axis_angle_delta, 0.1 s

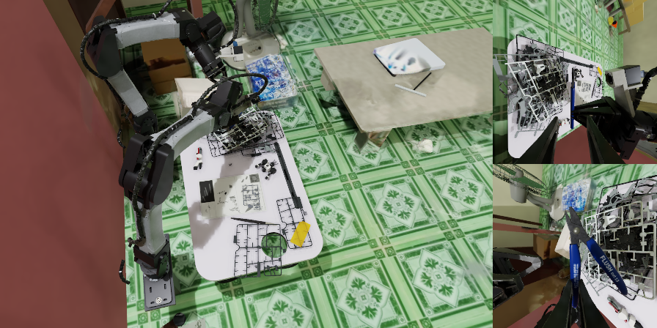R 296 176 432, 18 72 -67, 23 -69 -69, 11. L 306 226 474, 42 -63 -66, 1 -72 69, 40. Camera 199 -537 1223, 12 52 -85, 98 -22 0

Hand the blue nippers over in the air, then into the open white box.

right position: -0.1 0.0 0.7; rotation: 0.48 -0.80 0.36 1.1; gripper: 0.5
left position: 0.0 0.1 -0.1; rotation: 0.54 -0.58 -0.61 0.3; gripper: 4.0
